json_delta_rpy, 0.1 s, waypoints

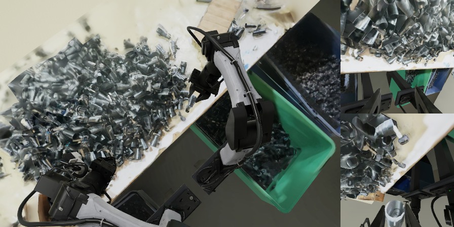R 249 -200 145, -3 53 -85, -92 -35 -19, 24. L 266 155 199, 21 -43 -88, 22 -85 47, 46. Camera 135 20 993, 15 -14 -98, -69 -72 0

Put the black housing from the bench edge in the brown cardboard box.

{"right": {"position": {"x": 6.7, "y": 36.7, "z": 17.5}, "rotation": {"roll": 2.4, "pitch": -1.2, "yaw": -3.9}, "grip": 0.21}, "left": {"position": {"x": -3.8, "y": -34.1, "z": 9.4}, "rotation": {"roll": -3.5, "pitch": -1.4, "yaw": -1.4}, "grip": 0.51}}
